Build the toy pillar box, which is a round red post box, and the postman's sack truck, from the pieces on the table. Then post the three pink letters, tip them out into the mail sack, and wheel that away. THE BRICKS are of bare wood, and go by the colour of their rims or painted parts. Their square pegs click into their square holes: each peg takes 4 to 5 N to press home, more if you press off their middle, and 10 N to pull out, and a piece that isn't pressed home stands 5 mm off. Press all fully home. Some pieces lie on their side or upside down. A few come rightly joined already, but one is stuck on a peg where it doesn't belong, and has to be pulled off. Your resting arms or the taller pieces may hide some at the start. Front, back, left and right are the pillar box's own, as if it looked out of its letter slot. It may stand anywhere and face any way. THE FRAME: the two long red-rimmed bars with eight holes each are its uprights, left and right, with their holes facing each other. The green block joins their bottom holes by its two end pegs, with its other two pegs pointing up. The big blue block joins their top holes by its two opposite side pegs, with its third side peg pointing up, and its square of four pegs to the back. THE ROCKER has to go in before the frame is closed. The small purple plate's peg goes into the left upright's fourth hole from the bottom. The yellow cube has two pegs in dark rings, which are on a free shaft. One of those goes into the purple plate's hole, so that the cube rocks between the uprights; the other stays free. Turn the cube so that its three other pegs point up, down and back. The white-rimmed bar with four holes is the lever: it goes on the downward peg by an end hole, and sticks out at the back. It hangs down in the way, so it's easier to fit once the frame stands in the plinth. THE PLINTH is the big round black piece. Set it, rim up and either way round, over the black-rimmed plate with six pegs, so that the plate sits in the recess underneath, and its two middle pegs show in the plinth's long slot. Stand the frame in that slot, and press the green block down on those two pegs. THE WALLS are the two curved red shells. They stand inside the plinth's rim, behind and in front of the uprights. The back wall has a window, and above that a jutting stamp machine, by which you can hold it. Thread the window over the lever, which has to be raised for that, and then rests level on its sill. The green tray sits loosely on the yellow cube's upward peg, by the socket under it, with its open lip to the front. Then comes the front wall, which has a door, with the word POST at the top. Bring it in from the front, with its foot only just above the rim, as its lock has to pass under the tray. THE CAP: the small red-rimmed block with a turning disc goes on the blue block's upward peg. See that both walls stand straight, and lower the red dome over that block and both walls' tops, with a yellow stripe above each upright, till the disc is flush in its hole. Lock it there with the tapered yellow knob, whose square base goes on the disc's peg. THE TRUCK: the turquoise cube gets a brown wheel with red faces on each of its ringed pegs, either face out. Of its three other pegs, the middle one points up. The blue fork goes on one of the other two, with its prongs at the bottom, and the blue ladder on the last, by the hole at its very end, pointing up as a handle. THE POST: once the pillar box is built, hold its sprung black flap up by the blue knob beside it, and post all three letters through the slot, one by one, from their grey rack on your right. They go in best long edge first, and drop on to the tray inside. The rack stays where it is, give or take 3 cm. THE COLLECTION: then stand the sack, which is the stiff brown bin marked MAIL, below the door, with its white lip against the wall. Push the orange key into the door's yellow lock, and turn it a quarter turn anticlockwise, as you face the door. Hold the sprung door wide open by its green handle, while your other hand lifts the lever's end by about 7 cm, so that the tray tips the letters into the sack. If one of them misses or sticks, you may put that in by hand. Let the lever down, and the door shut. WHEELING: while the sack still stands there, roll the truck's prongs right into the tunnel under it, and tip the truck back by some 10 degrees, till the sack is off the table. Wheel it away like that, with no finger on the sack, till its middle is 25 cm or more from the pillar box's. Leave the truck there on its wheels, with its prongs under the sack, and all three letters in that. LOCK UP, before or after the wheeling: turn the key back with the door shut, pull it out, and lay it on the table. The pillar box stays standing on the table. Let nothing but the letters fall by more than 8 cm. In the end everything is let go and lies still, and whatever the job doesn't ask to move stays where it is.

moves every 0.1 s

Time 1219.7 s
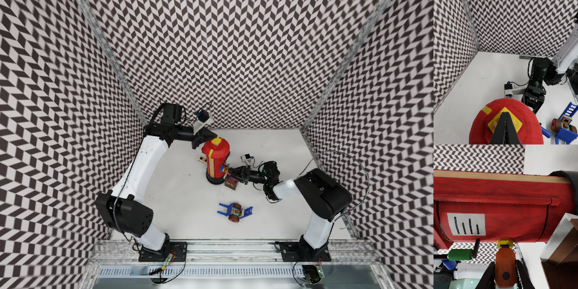C551 R512667339402503519505599509022 L498616350592535517518500402000

R504501496503501498490 L493551507482494511500
R503501497503501498490 L493551507482494511500
R503501497503501498490 L493551507482494511500
R503501497503501498490 L493551507482494511500
R503501497503501498490 L493551507482494511500
R503501497503501498490 L493551507482494511500
